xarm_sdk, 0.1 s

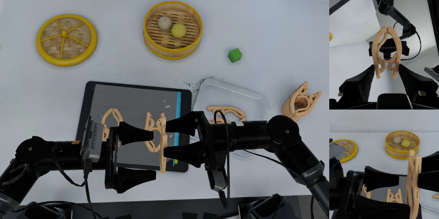R 142 -15 353, -1 100 1, -86 -1 50, 62. L 119 26 328, 1 -100 -3, 87 3 -50, 97. Camera 3 26 901, 34 -6 -94, -3 -100 5
right.set_servo_cartesian([142.2, -15.0, 353.1, 88.9, 59.8, 179.5])
right.set_gripper_position(532)
left.set_servo_cartesian([119.1, 26.2, 328.3, -93.8, 60.0, 177.3])
left.set_gripper_position(828)

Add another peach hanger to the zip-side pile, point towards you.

right.set_servo_cartesian([142.3, -15.0, 353.1, 88.9, 59.8, 179.5])
right.set_gripper_position(488)
left.set_servo_cartesian([120.9, 8.1, 323.2, -93.9, 59.6, 177.4])
left.set_gripper_position(801)
